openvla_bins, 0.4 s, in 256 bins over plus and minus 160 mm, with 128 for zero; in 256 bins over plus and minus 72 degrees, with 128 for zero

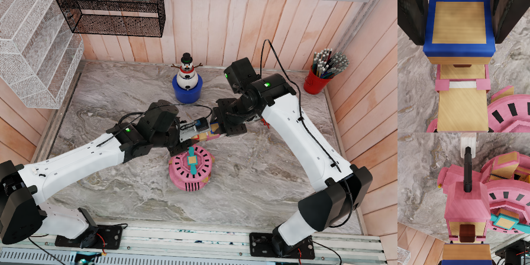R 50 -16 720, -46 32 83, 26 94 -22, 30. L -15 13 761, 64 1 77, 27 93 -24, 31. Camera 853, 2 -50 -86

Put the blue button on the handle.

128 127 129 128 129 128 51 128 128 128 128 128 128 51
